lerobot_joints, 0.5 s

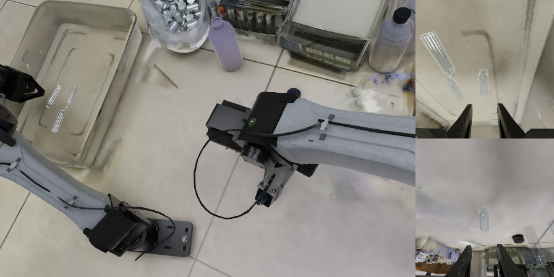R joints 68 114 85 -65 21 -82, 187 -5 68, 31 -20 -93, 48 88 -3, 33. L joints 51 129 111 -68 13 -109, 316 636 69, 22 -10 -97, 36 93 -1, 33. Camera -8 -12 696, 30 28 -91, 10 -96 -26
{"right_j1.pos": 68.4, "right_j2.pos": 113.6, "right_j3.pos": 84.9, "right_j4.pos": -65.5, "right_j5.pos": 21.4, "right_j6.pos": -82.2, "right_grip.pos": 35, "left_j1.pos": 50.7, "left_j2.pos": 129.1, "left_j3.pos": 110.6, "left_j4.pos": -68.0, "left_j5.pos": 13.2, "left_j6.pos": -108.8, "left_grip.pos": 36}

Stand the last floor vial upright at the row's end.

{"right_j1.pos": 68.4, "right_j2.pos": 113.6, "right_j3.pos": 84.9, "right_j4.pos": -65.5, "right_j5.pos": 21.4, "right_j6.pos": -82.2, "right_grip.pos": 36, "left_j1.pos": 50.8, "left_j2.pos": 129.6, "left_j3.pos": 105.2, "left_j4.pos": -62.5, "left_j5.pos": 13.3, "left_j6.pos": -108.6, "left_grip.pos": 36}
